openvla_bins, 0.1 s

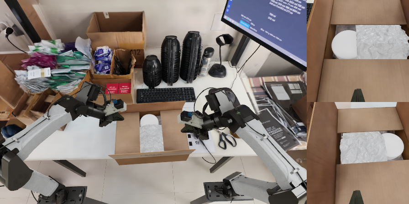R 125 118 716, -74 36 57, 2 -84 55, 0. L -144 76 788, 75 33 58, 7 83 -56, 0. Camera 911, -1 -55 -83

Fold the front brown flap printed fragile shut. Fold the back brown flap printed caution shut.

130 131 118 127 128 128 0 127 127 127 128 128 128 0
